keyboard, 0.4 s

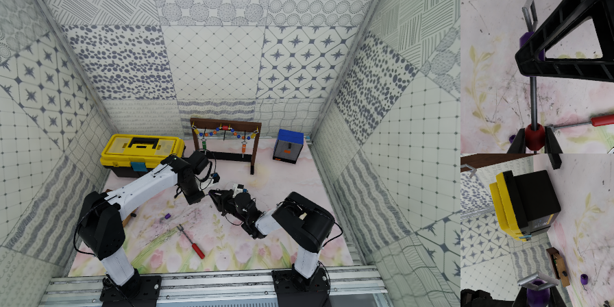R -61 756 407, -77 20 61, 1 96 -29, 16. L -124 740 377, 13 99 7, 50 -1 -86, 17. Camera 876, 1 77 64, 100 -2 0

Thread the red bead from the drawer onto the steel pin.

R> x15 L> d3 f1 w2 x14
